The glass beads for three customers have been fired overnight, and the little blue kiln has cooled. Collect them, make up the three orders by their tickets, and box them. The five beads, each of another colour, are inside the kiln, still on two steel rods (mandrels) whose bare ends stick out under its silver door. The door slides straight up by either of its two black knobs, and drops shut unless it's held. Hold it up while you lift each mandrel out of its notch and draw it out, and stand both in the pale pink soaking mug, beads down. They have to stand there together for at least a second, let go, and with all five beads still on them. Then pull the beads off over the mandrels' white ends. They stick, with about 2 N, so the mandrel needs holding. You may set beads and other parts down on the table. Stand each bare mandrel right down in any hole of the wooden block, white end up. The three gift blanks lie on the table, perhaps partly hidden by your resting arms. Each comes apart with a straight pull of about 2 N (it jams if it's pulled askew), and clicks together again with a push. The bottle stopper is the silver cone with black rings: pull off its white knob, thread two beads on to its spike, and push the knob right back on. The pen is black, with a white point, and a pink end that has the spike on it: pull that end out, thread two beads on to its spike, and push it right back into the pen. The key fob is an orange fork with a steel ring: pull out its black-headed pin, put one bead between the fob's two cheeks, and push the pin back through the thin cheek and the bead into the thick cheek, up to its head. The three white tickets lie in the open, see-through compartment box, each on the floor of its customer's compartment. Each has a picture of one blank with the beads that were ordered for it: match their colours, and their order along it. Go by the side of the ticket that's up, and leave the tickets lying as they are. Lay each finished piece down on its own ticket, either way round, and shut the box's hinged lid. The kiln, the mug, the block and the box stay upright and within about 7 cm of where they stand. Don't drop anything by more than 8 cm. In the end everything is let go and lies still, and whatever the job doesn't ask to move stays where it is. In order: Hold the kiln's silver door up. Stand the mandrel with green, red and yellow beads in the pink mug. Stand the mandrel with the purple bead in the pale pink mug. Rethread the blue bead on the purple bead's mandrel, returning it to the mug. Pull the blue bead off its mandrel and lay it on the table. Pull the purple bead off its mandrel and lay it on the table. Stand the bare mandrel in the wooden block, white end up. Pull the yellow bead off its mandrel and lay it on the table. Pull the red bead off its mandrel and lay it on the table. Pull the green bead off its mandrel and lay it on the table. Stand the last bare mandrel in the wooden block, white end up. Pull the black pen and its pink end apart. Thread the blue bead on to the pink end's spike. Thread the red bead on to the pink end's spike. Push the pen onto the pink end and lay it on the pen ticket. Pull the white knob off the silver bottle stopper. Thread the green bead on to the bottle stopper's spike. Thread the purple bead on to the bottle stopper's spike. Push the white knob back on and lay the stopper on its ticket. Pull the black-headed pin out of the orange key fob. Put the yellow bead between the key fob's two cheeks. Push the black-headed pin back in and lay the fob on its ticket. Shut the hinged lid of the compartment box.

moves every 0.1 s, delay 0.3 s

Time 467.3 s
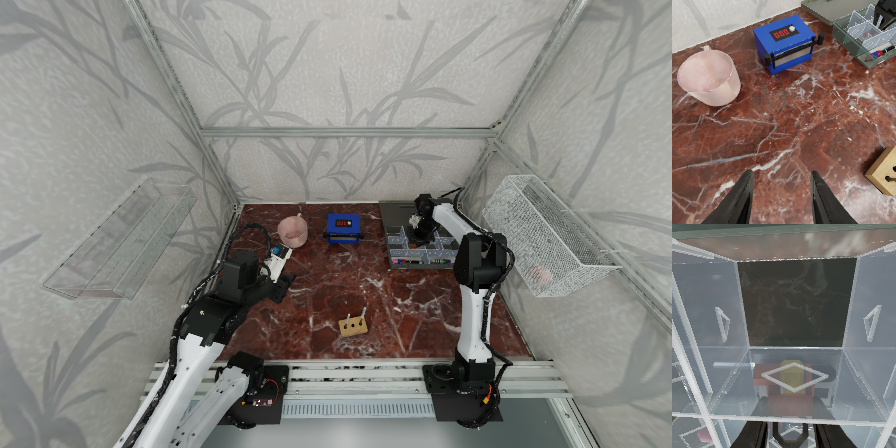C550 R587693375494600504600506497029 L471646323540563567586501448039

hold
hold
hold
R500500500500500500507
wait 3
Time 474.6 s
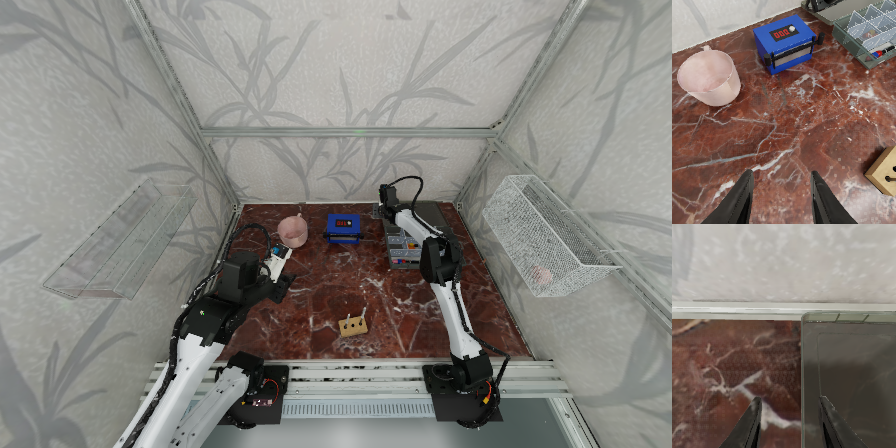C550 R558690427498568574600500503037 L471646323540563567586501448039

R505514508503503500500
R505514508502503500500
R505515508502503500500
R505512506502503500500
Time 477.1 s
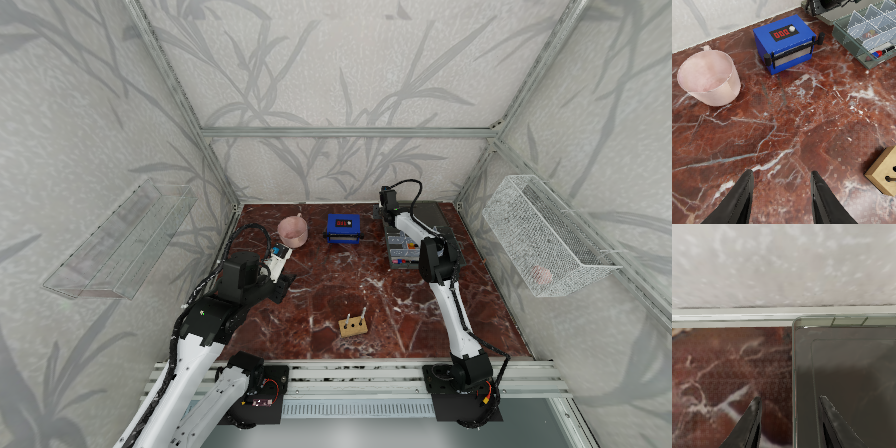C550 R560694430500565576600501499037 L471646323540563567586501448039

R501509496
R501508496
R501506497
R501506497
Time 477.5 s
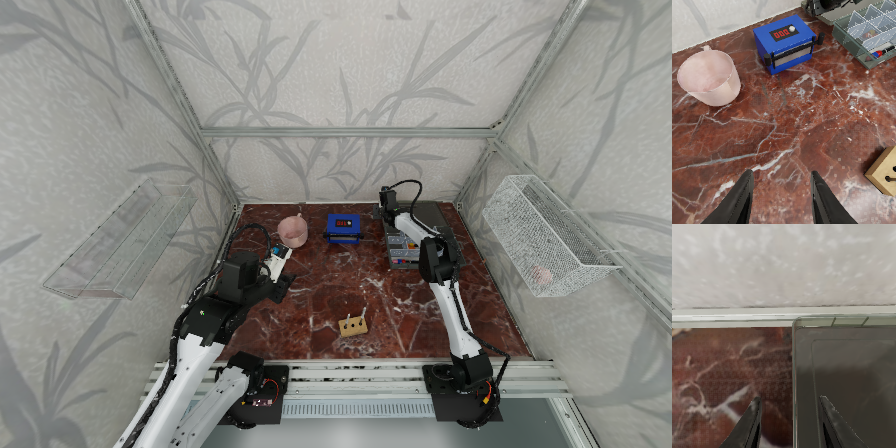C550 R560694430500565576600501499037 L471646323540563567586501448039

R501506497
R501505497
R500503498
R500502498
R500502497
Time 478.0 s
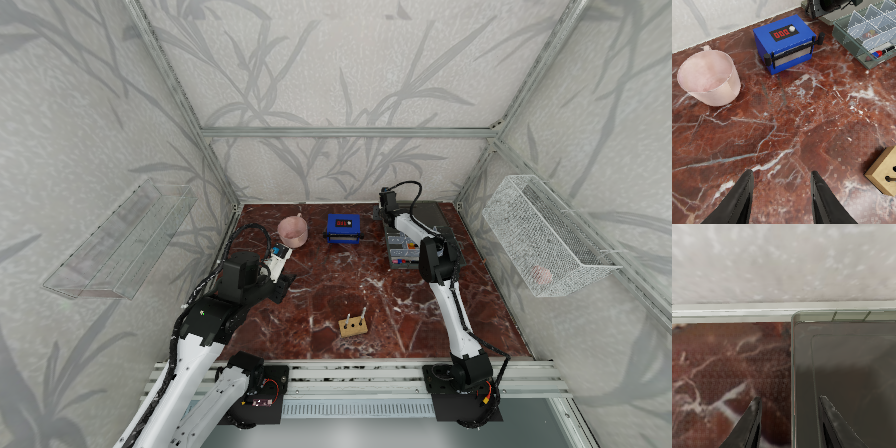C550 R560695430500565576600501499037 L471646323540563567586501448039

R500502497
R500502497
R500502497
R500502497
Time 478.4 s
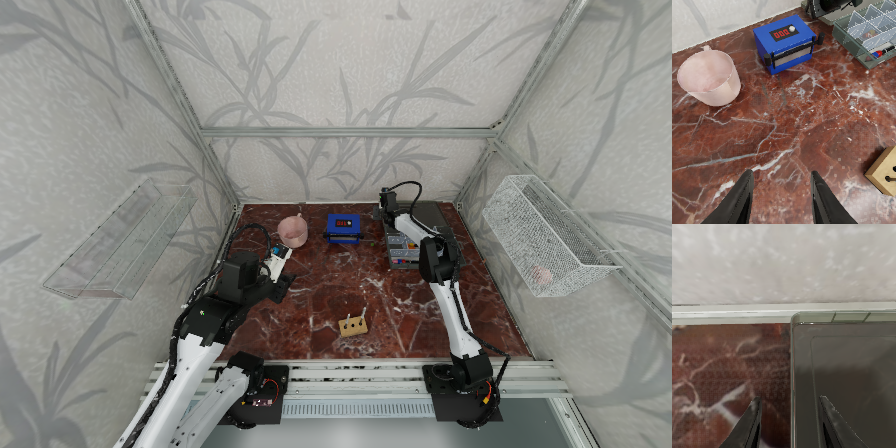C550 R560695430500564576600501499037 L471646323540563567586501448039

R500502497
R500502497
R500502497
R500500500500500500500
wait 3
R501500500
R501499500
R501499500500500500495
R501499500500500500495
R500499500500500500495
R499499500500500500495
R499499500500500500495
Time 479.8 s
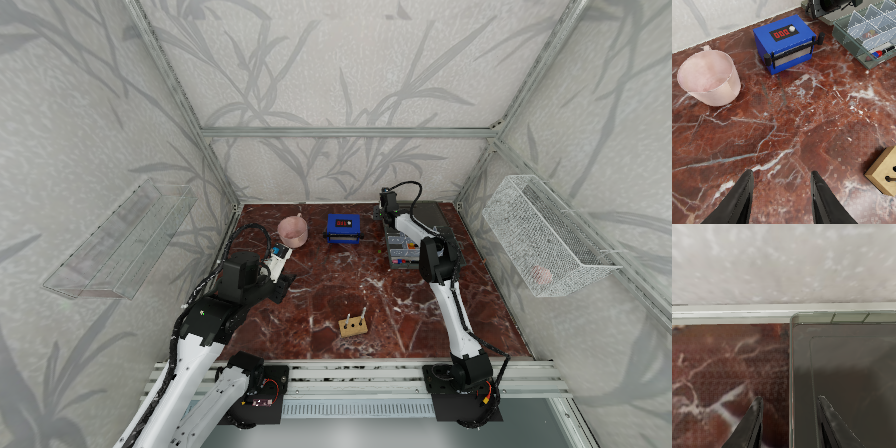C550 R560695430500565576600501499033 L471646323540563567586501448040

R498499499500500500495
R499499500500500500495
R499499500500500500495
R499499500500500500495
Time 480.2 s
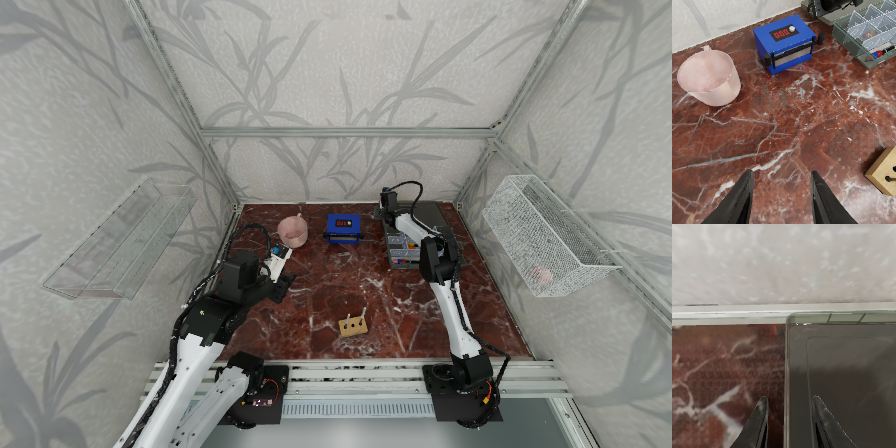C550 R561695430500565576600501499026 L471646323540563567586501448040

R498499500500500500495
R498499500500499500495
R498499500500499500495
R498499500500499500495
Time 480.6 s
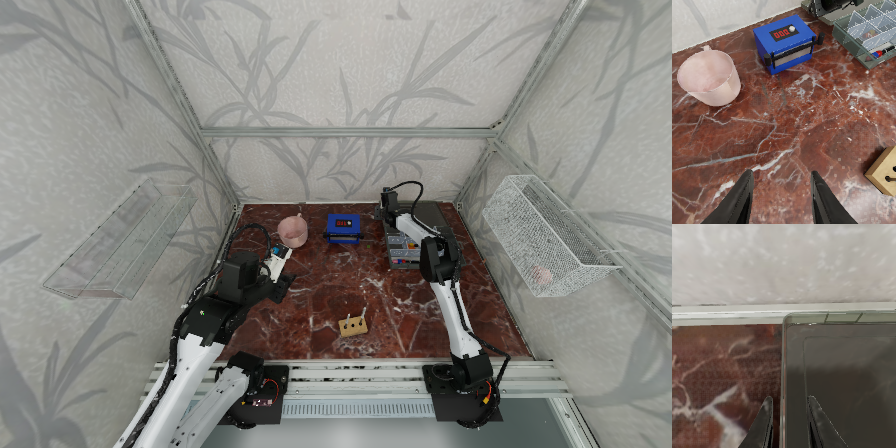C550 R562695430501565576600500499020 L471646323540563567586501448040

R498499500500499500495
R498499500500500501495
R499499500500500500495
R500499501501500500495
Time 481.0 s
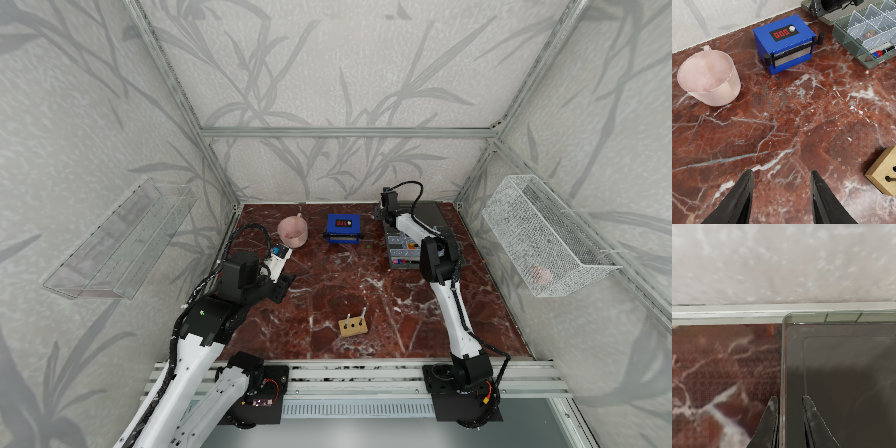C550 R561695430500565576600501499014 L471646323540563567586501448040

R501499501501501500495
R501499501501501500495
R503499501
R503499501
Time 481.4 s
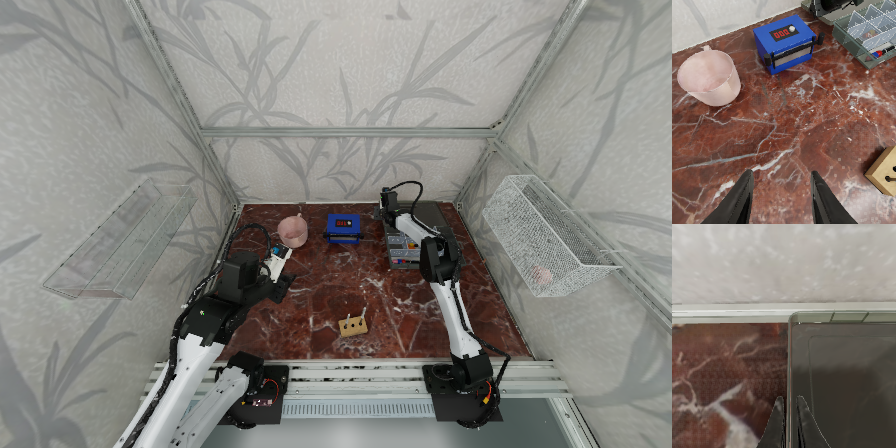C550 R560695430499565576600501501004 L471646323540563567586501448040

R503499501
R503499501
R503499501501501500508
R502499501
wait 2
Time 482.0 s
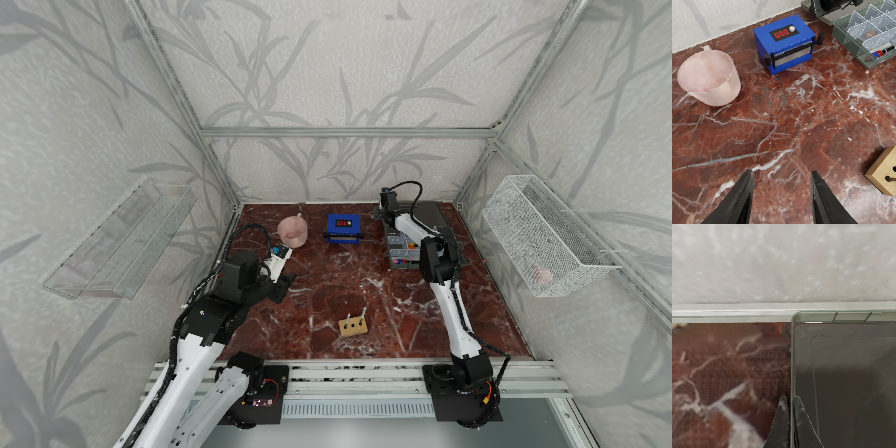C550 R560695430499565576600501500002 L471646323540563567586501448040

R500497501500500500500
R500496501499500499500
R500492501501500499500
R500489502502500499500
R500484502505500499500
R501479503507501499500
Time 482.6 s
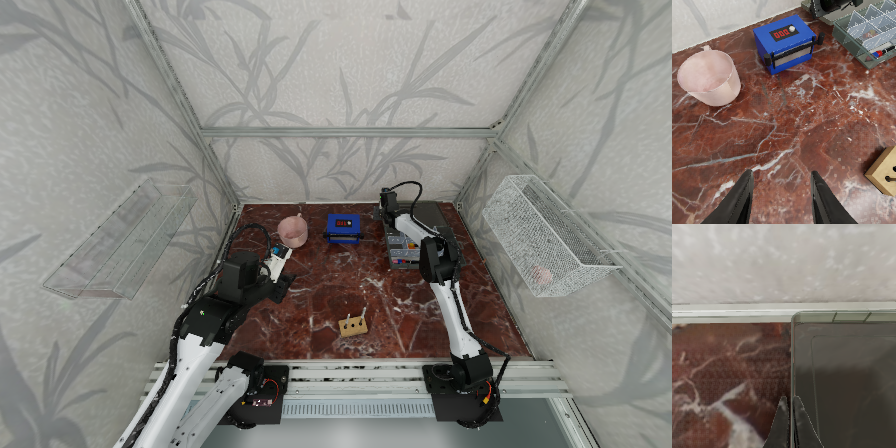C550 R560695430499565576600501500002 L471646323540563567586501448040

R501474503509501500500
R501468505510501500500
R500464506512500500500
R500459508514500501500
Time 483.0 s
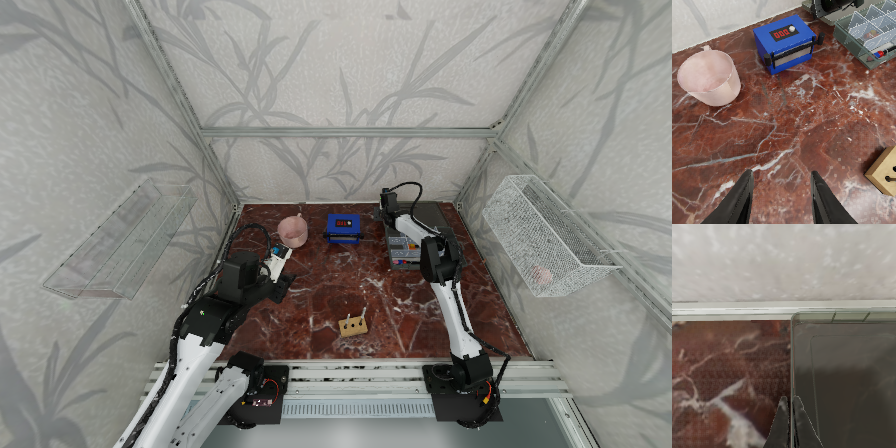C550 R561695429500564577600500499002 L471646323540563567586501448040

R499454509516500501500
R498449510517501501500
R498445511519501501500
R497441511520501501500
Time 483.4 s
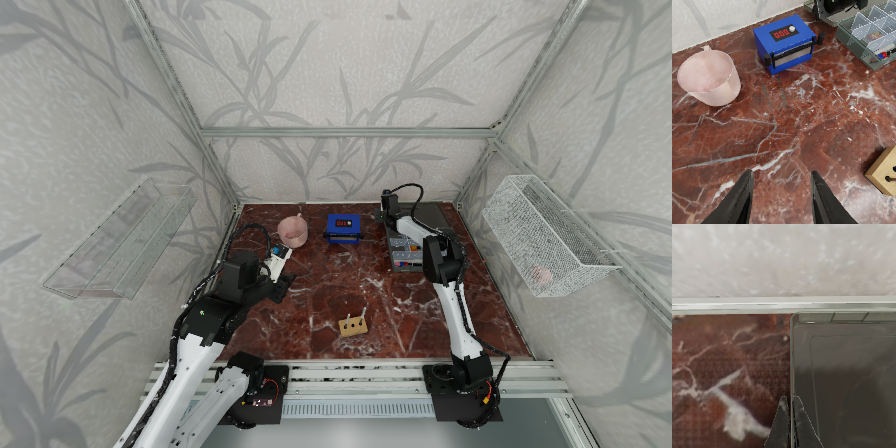C550 R561695426500563578600500500002 L471646323540563567586501448040

R497437511521501501500
R496433511522501501500
R496430511524501501500
R496427511525501501500
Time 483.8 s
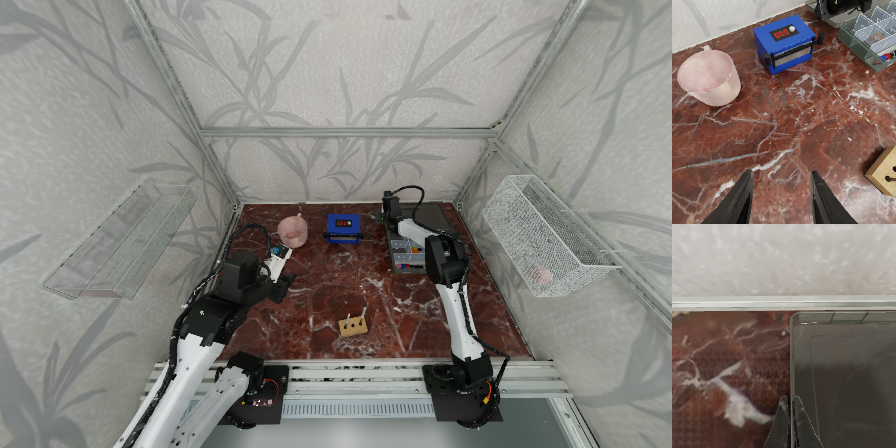C550 R562694424500560580600500500002 L471646323540563567586501448040

R497427511525501502500
R497427510525502502500
R498429509525502502500
R498430507524502502500
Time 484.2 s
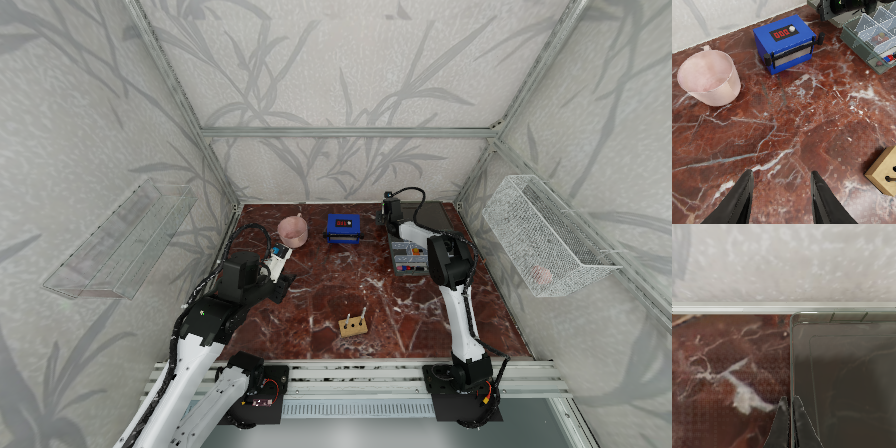C550 R561690422500555584600499501002 L471646323540563567586501448040

R497430506524502502500
R497430505524502502500
R497430504525502502500
R497430503525502502500
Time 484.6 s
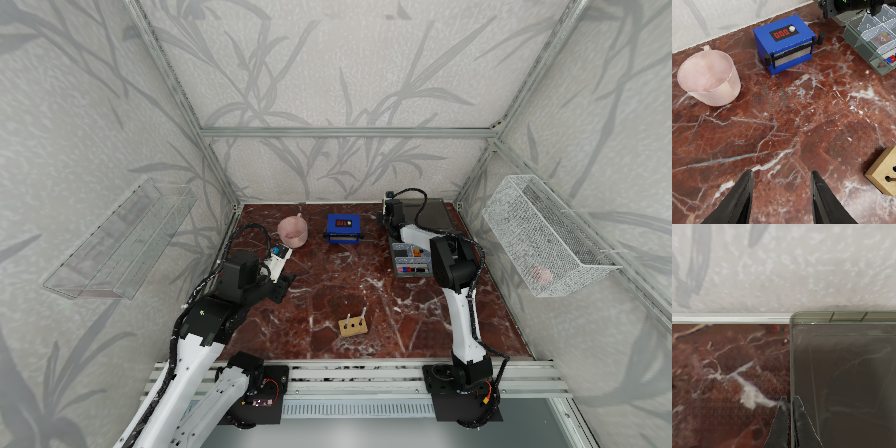C550 R561685419500549587600499501002 L471646323540563567586501448040

R498431502524502502500
R498432501524502502500
R498433500524502502500
R498434499524502502500
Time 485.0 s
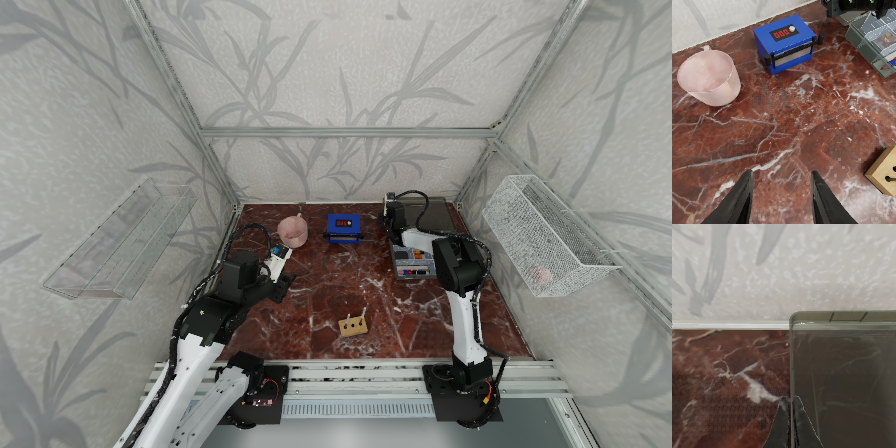C550 R561681416499542591600500501002 L471646323540563567586501448040

R498435499524502502500
R498436498524502502500
R499437497523502502500
R499437496523502502500
